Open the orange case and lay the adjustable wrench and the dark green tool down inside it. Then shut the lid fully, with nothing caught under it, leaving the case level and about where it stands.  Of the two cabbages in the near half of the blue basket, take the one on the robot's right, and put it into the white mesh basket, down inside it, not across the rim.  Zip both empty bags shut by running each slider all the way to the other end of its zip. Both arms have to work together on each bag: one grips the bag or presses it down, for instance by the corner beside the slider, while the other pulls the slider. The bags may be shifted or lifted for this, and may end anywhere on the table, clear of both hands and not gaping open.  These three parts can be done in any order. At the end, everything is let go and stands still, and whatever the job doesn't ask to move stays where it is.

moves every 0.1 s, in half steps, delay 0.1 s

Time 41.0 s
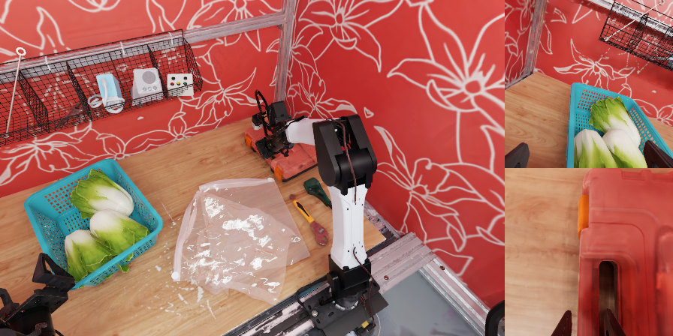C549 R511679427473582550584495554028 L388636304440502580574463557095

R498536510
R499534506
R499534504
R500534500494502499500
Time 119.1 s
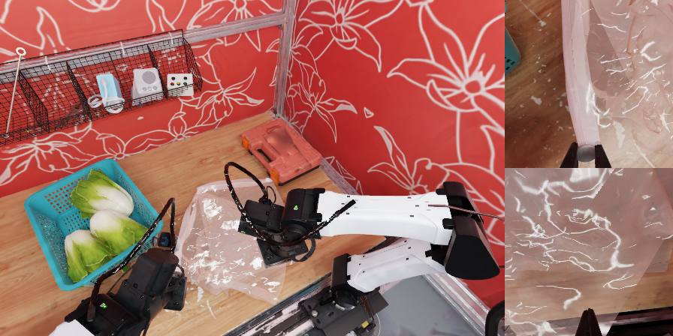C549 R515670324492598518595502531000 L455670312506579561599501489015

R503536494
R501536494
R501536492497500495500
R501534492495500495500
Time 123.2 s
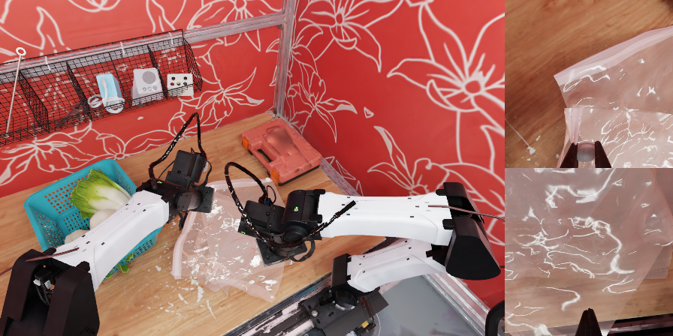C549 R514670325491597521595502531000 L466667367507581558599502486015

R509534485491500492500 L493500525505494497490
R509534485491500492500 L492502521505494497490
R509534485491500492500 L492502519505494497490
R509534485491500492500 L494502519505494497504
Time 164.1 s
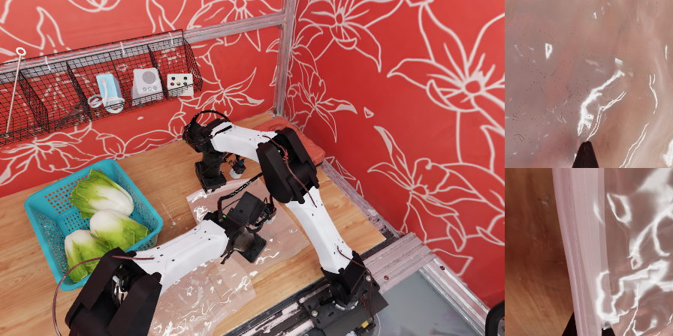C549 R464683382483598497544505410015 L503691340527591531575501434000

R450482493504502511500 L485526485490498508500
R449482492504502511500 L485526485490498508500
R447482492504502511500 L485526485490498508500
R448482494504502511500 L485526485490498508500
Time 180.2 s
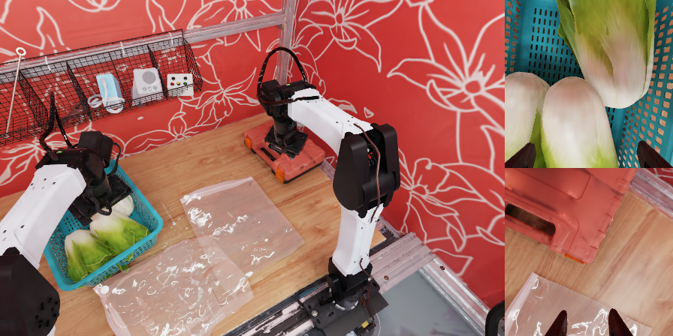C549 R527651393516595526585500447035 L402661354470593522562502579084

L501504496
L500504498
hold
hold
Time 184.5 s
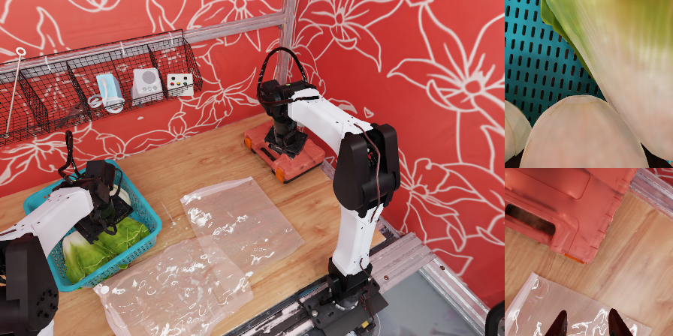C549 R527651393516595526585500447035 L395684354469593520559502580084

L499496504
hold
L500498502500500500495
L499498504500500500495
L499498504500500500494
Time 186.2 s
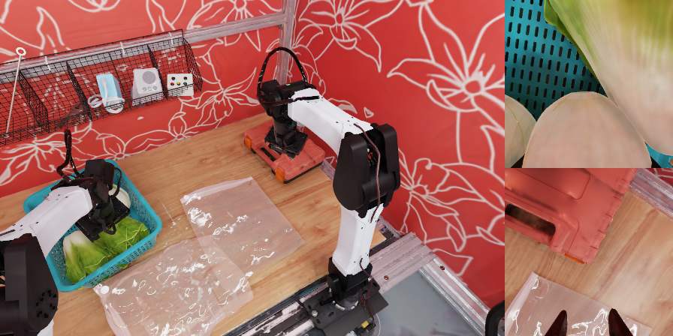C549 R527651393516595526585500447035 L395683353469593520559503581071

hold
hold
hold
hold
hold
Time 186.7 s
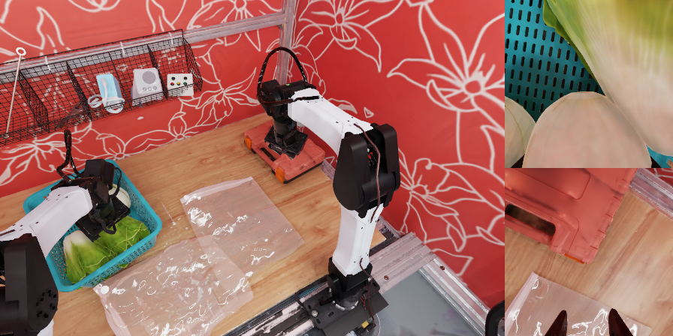C549 R527651393516595526585500447035 L395683354469593520559502581071

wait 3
L500504498
hold
L500482498
L500462498
L500442498
L500424498
L501414494
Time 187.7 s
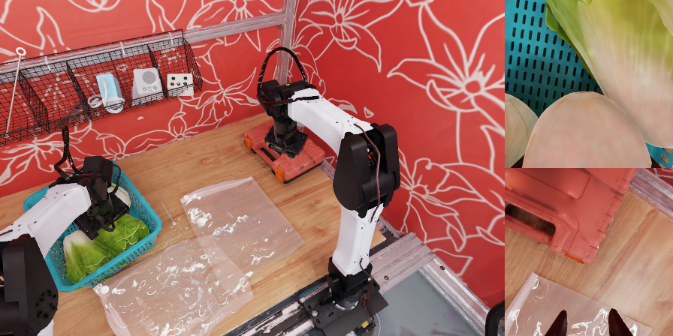C549 R527652393516595526585500447035 L395679354469593520559502581071

L503410486502500502500
L506394469503500507500
L506376456506500511500
L505358450509500516500
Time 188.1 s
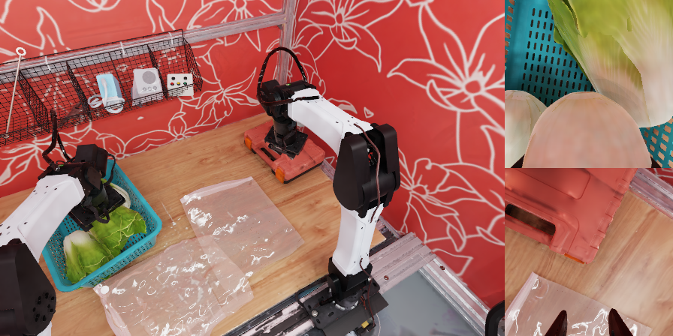C549 R527652393516595526585500447035 L395668354467592522559502580071

L505350450511500518500
L498354447511498518500
L490362443508496520500
L477366437512498523500
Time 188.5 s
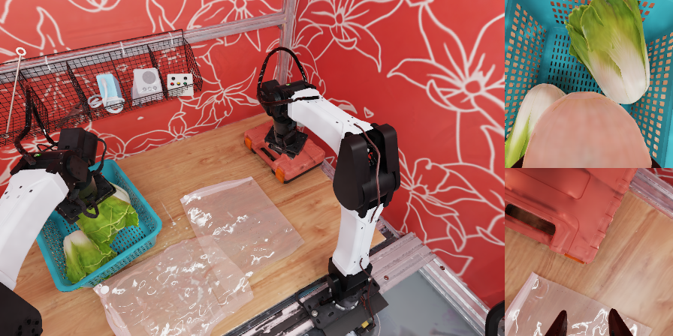C549 R527652393516595526585500447035 L396645349459586531560500580071

L468366433515500527500
L456362431518502532500
L448366429518504534500
L440378432516504536500
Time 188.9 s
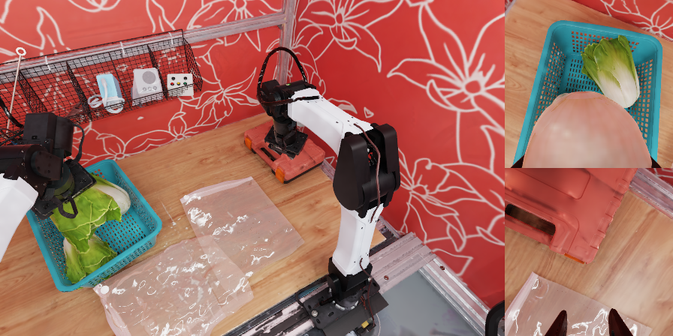C549 R527652393516595526585500447035 L392626342451577541561497579071

L434384439516502536500
L435384443518504536500
L437380447522504535500
L439376446522506535500
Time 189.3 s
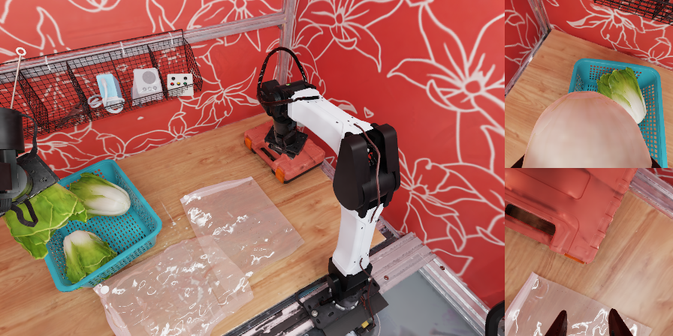C549 R527652393516595526585500447035 L383609333441565548562499578071

L439372448524506535500
L438372450524506537500
L437372454526508537500
L433372457526510535500
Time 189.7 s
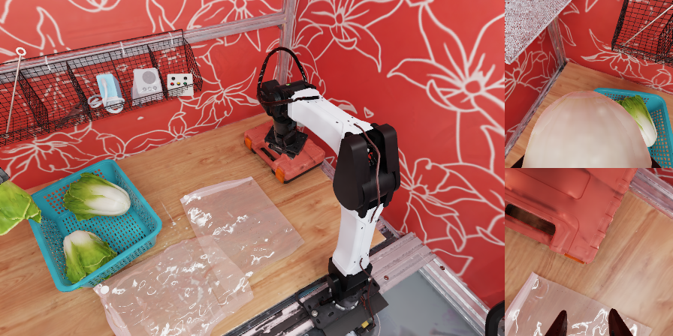C549 R527652393516595526585500447035 L372592325432549554562501578071

L432372459528514534500
L428374462527518529500
L427374466529522528500
L424374470529526528500
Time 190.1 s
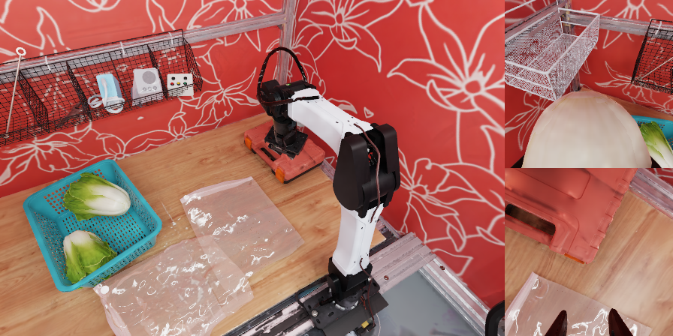C549 R527652393516595526585500447035 L354575314426533559562500578071

L425386478525528527500
L423398488523530527500
L422410494520532524500
L436422496518532524500
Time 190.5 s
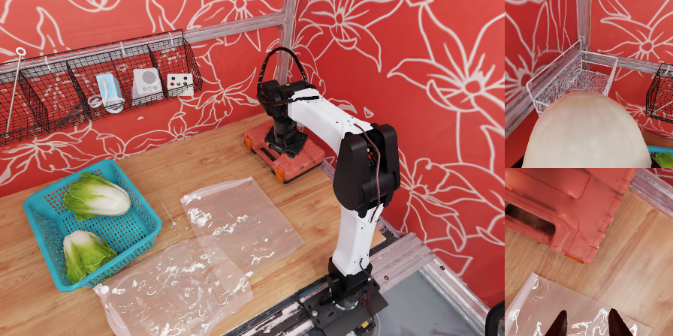C549 R527652393516595526585500447035 L337562307426521564565498576071

L449424499516530521500
L484440507513526519500
L506452513509522516500
L518470514506518511500
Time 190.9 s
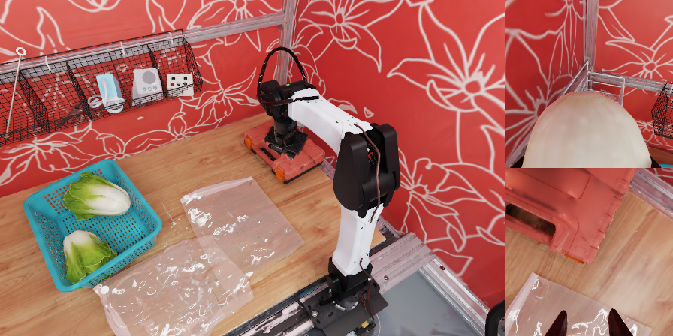C549 R527652393516595526585500447035 L331557306430515570570497571071

L516472511506514511500
L513472508506510511500
L509472506506508511500
L507476503504506509500
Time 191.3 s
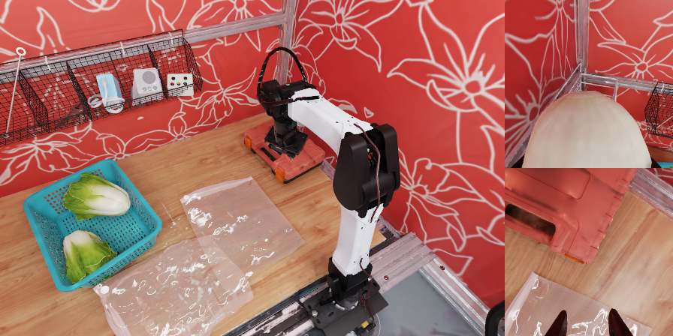C549 R527652393516595526585500447035 L332555307433513573573497568071

L506482501503504507500
L504488499
L503492496
L501494496
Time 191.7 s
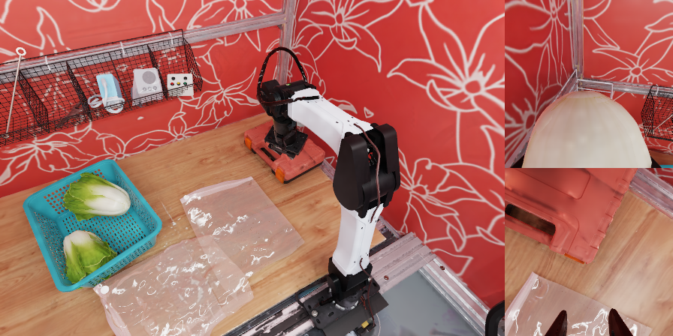C549 R527652393516595526585500447035 L333553308434510575575499566071

L499496496
L501498496
hold
L498508500
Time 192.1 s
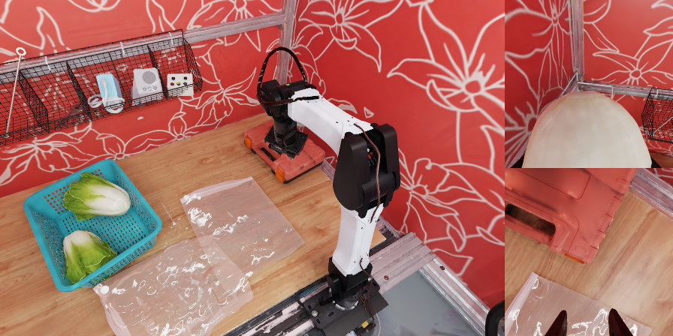C549 R527652393516595526585500447035 L334552307434509575575499566071

L498508500
L498508500
L498508500
L498508500
L479494512507500505500
L463480526514502511500
L439456542527502521500
L423438555536504527500
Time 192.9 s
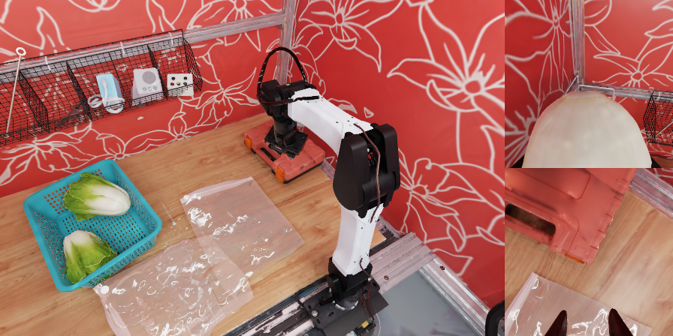C549 R527652393516595526585500447035 L330550309434503575575500567071

L419438564539506530500
L427436564543508532500
L455438544538506527500
L467440547541508532500
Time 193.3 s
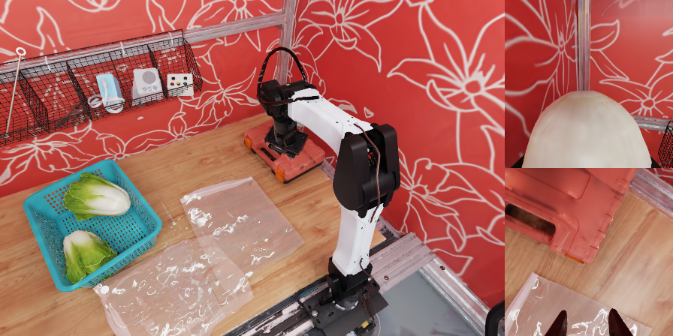C549 R527652393516595526585500447035 L315548319435486574575498566071

L470444551544508535500
L482454543537508529500
L473488556534508525500
L462512560532508522500
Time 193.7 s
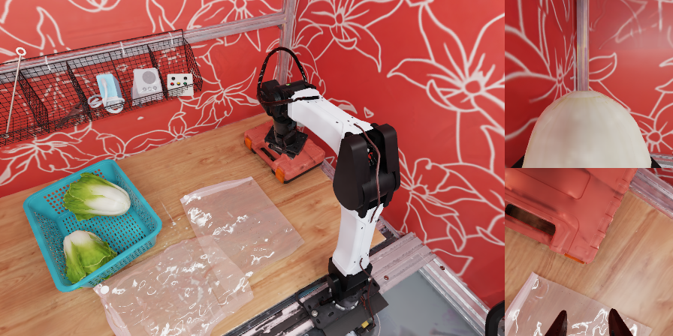C549 R527652393516595526585500447035 L310541326442462572578500563071

L460534562524506515500
L460560560510504502500
L473570544494502489500
L487564528487500483500
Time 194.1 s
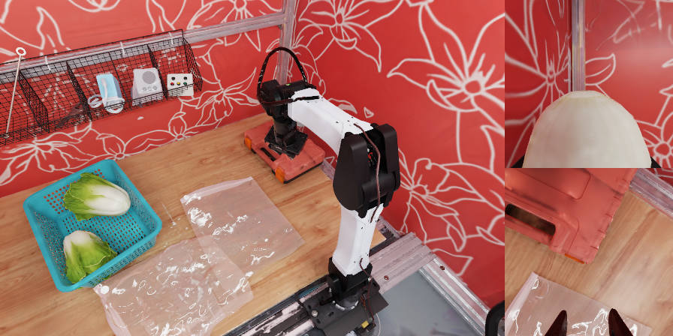C549 R527652393516595526585500447035 L305550333444459572579499561071

L494564519477500479500
L499572516467500471500
L508566510463500471500
L516556503462502473500
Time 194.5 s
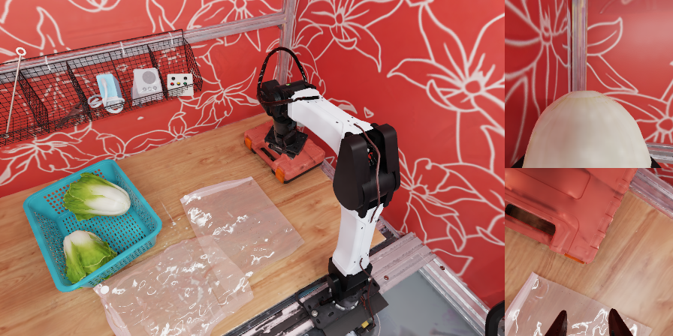C549 R527652393516595526585500447035 L301563337439476576578497562071

L523538496468502478500
L528522491473502481500
L532514490476502485500
L530508489480504488500
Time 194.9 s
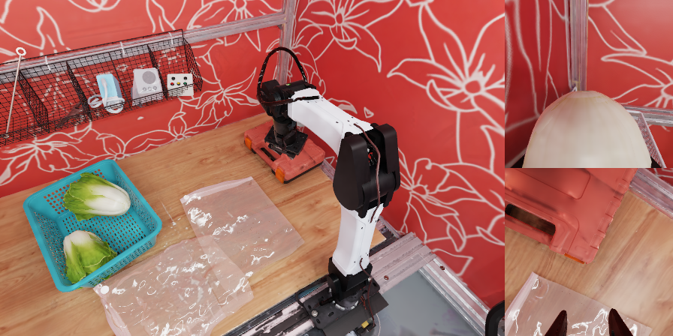C549 R527652393516595526585500447035 L301573337437496578578497563071

L531502487483504491500
L528488491491504496500
L526490493491502496500
L526488493493502497500
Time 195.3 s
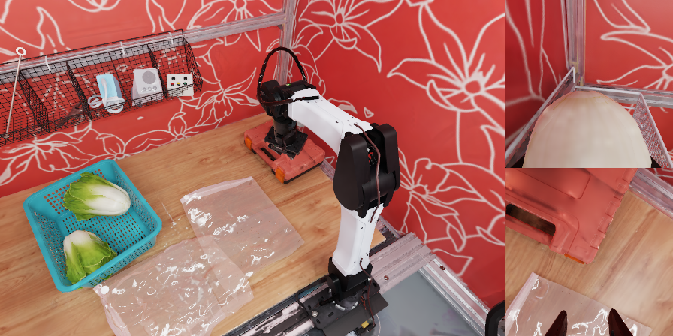C549 R527652393516595526585500447035 L302577336438506578578498563071

L524490492491502494500
L522496492491502494500
L520494493493502495500
L514500499494502497500
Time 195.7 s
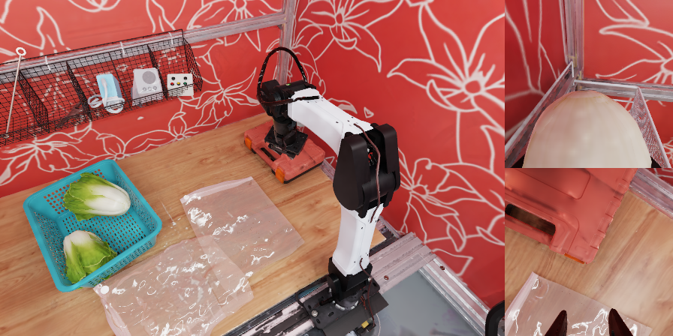C549 R527652393516595526585500447035 L304578335438511578578498562071

L514494499
L512490500
L513488498
L512488500
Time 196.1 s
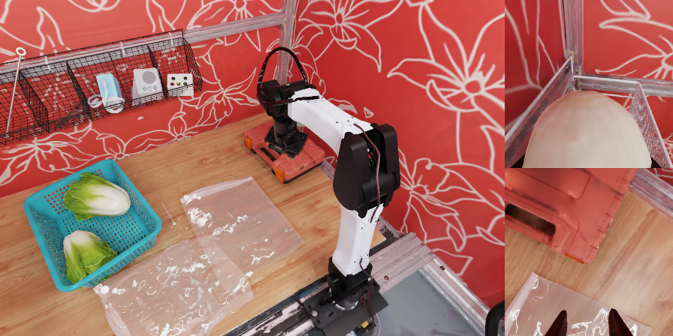C549 R527652393516595526585500447035 L304579335438512578578498562071

L512488500
L508488500
L506490499
L504490499
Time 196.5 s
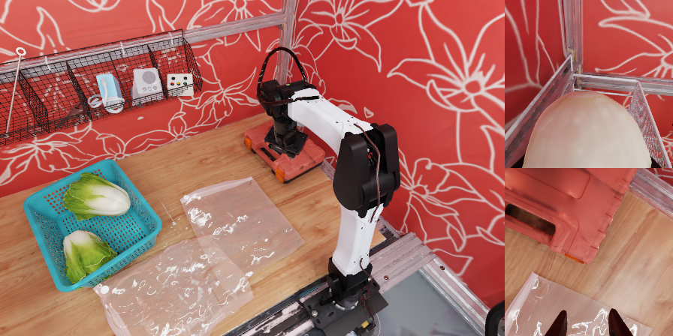C549 R527652393516595526585500447035 L305578335438513578578498562071

L504490499
L504490499
L504492499
L504490499
L504492499
L502492498
L502494500
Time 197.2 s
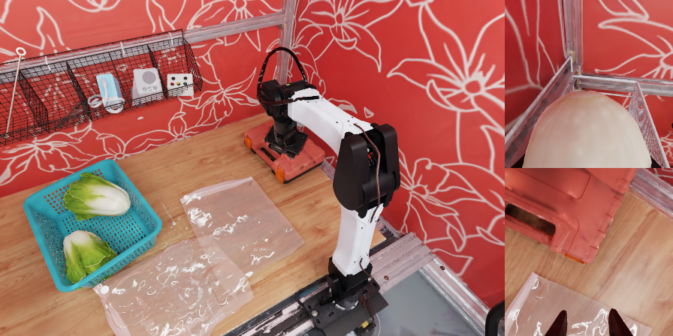C549 R527652393516595526585500447035 L305578334438513578578498562071

hold
hold
hold
L500500502500500500514
L500500502500500500510
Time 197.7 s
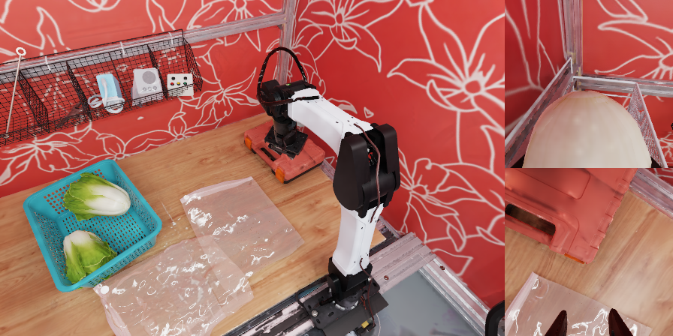C549 R527652393516595526585500447035 L305577334438512578578498562075

L500500502500500500505
L497508504
L497514504
L498514502
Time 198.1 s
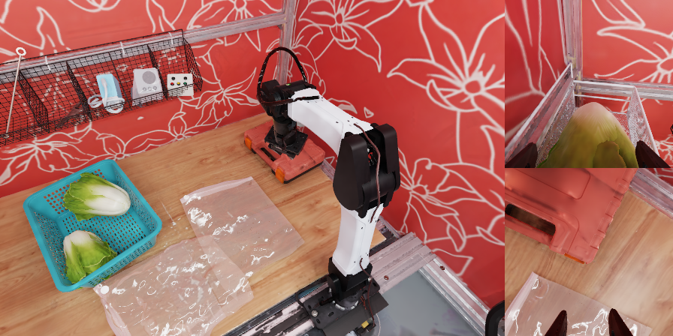C549 R527652393516595526585500447035 L305575334438511578578499562082

L498514502496500497509
L498514502496500497509
L498514502498500498506
L496514501
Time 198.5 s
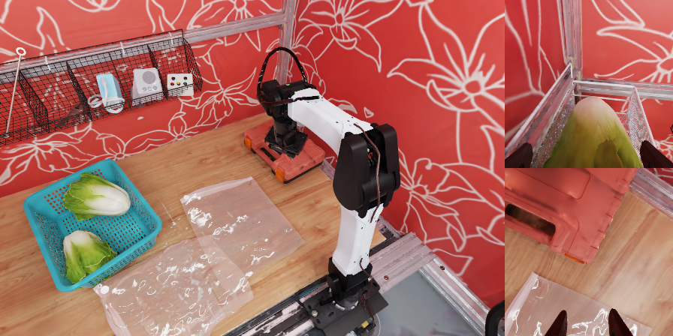C549 R527652393516595526585500447035 L305575334438511578578499562090

L498512502
L498506500
L511490484
L523476466
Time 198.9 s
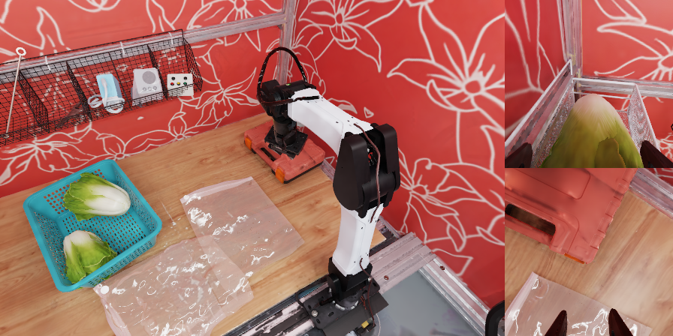C549 R527652393516595526585500447035 L305577334438512578578499562090

L539460446
L553450435500500500500
L559462426498500498500
L560482428495500495500
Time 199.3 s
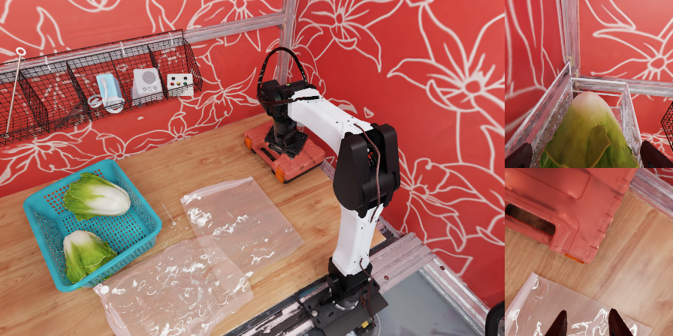C549 R527652393516595526585500447035 L313570326439510578579499562090

L559508434491500492500
L556518439492500490500
L556520439490500490500
L557518437491500492500
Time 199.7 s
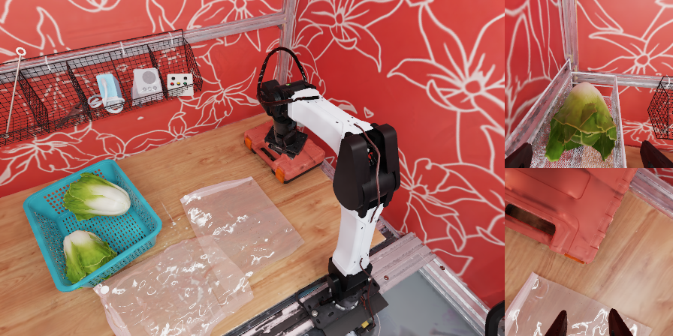C549 R527652393516595526585500447035 L326568315439514578579499562090

L541514453493500493500
L543516453493500493500
L541516457491500492500
L539526454490500490500
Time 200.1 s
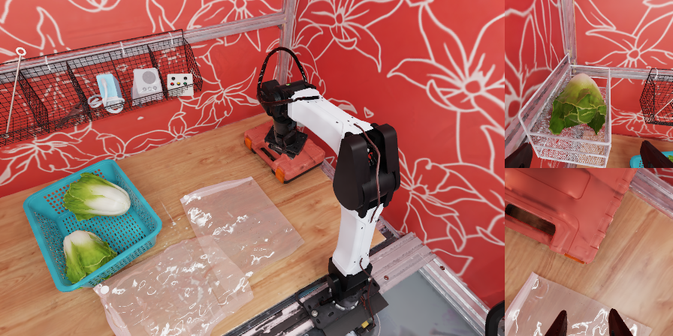C549 R527652393516595526585500447035 L334567308439515578579499561090

L534522458492500490500
L524520470494500491500
L517524477494500491500
L512526482494500491500
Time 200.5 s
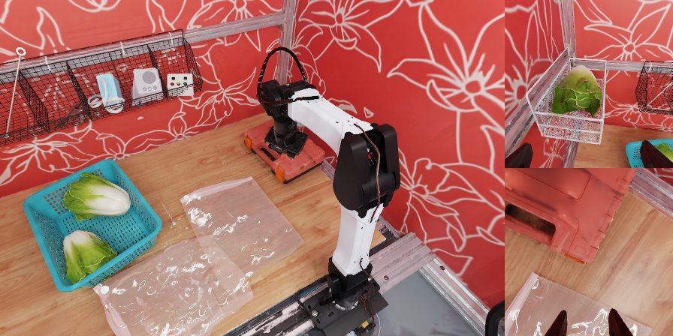C549 R527652393516595526585500447035 L340566302439516578579500561090

L510528481494498491500
L509522483493498493500
L509516483495500493500
L505516483495500493500
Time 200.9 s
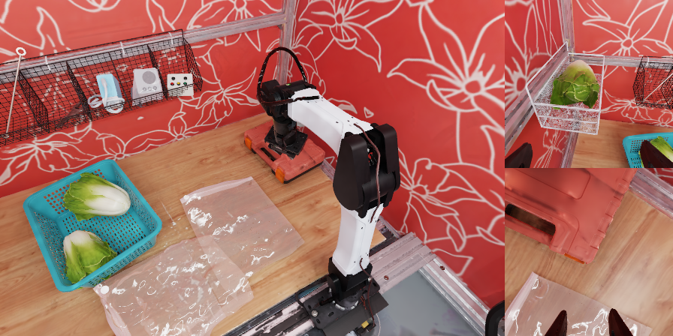C549 R527652393516595526585500447035 L343567300440518578579500561090

L505518485495498493500
L504518489495500493500
L501518492495500493500
L497518495495500493500
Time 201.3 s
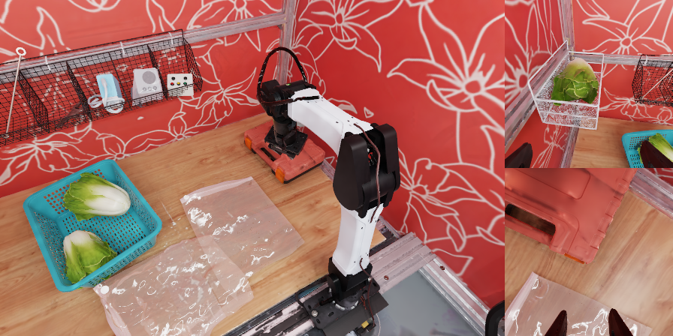C549 R527652393516595526585500447035 L344567298440519578579500561090

L493518497497498493500
L493516497497498493500
L493516497497498495500
L493514497
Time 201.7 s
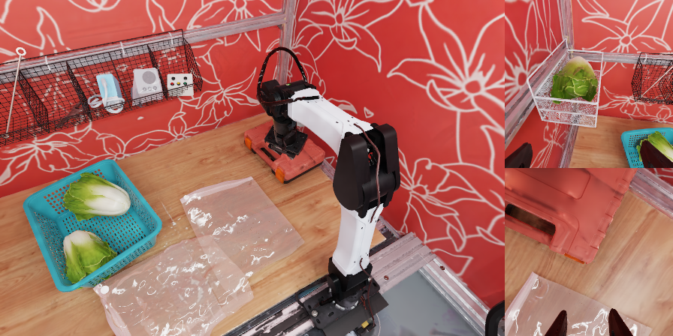C549 R527652393516595526585500447035 L344568298440520577579499561090

L494512499
L496508499
L496506501
L496504501
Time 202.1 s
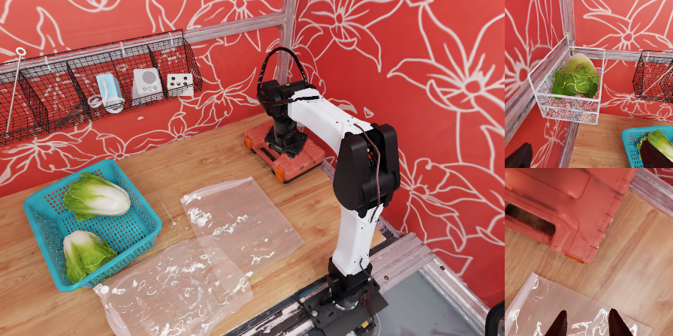C549 R527652393516595526585500447035 L344569298440522577579499562090

L496502501
L498502502
L498502502
L497502504
L497502504
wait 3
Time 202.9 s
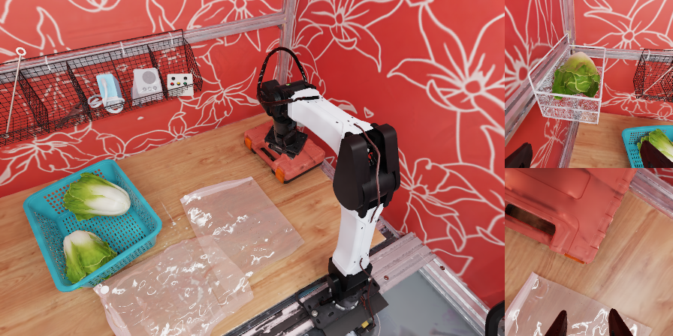C549 R527652393516595526585500447035 L343570298440522577579499562090

hold
hold
hold
hold
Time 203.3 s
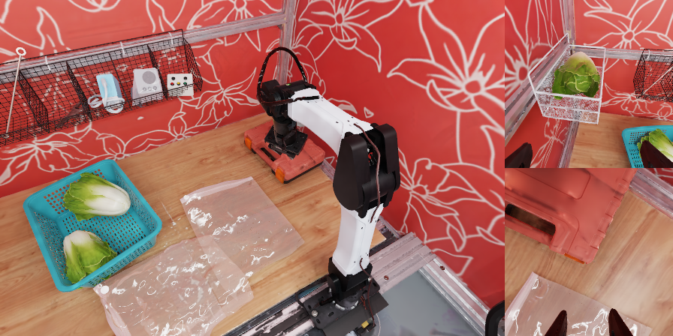C549 R527652393516595526585500447035 L343570298440522577579499562090

hold
hold
hold
hold
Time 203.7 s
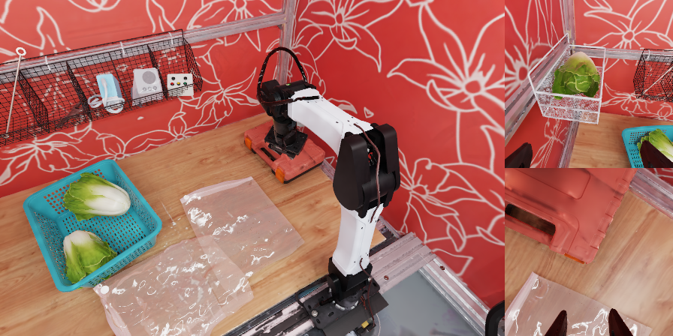C549 R527652393516595526585500447035 L343570298440522577579499562090

hold
hold
hold
hold
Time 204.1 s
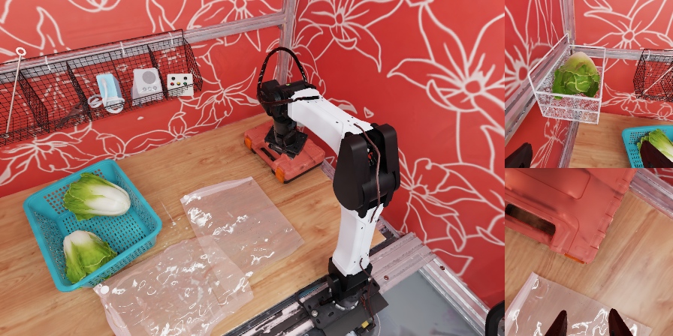C549 R527652393516595526585500447035 L343570298440522577579499562090

done
